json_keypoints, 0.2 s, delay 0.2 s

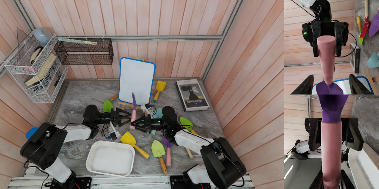R 228 -18 209, 1 100 -7, 11 -7 -99, 24. L 273 5 208, 2 -100 4, 11 -4 -99, 59. Camera -120 -52 876, 63 -2 -77, -2 -100 0
{"right": {"points": [226.4, -137.4, 217.9, 225.6, -16.2, 231.2, 230.6, -19.4, 187.5]}, "left": {"points": [271.0, 124.9, 203.1, 277.4, 3.6, 168.3, 268.6, 6.4, 246.8]}}

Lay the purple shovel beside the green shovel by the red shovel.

{"right": {"points": [210.0, -194.7, 236.0, 222.6, -73.8, 231.0, 228.4, -82.7, 192.3]}, "left": {"points": [269.8, 183.2, 204.4, 273.7, 61.6, 169.3, 264.2, 64.9, 249.1]}}
